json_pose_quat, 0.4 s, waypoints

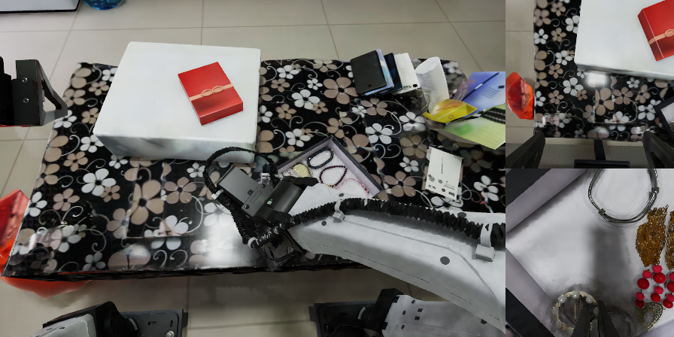R 185 -44 27, 20 -1 -98, -3 -100 0, 8. L 273 280 313, 45 1 -89, 4 -100 1, 94. Camera 52 0 566, 46 -3 -89, -4 -100 2
{"right": {"position": [0.185, -0.044, 0.027], "rotation": [0.003, 0.995, -0.016, 0.099], "gripper": 0.008}, "left": {"position": [0.273, 0.280, 0.313], "rotation": [0.002, -0.972, -0.020, -0.234], "gripper": 0.094}}

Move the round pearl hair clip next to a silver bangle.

{"right": {"position": [0.186, -0.044, 0.019], "rotation": [0.004, 0.995, -0.016, 0.098], "gripper": 0.003}}
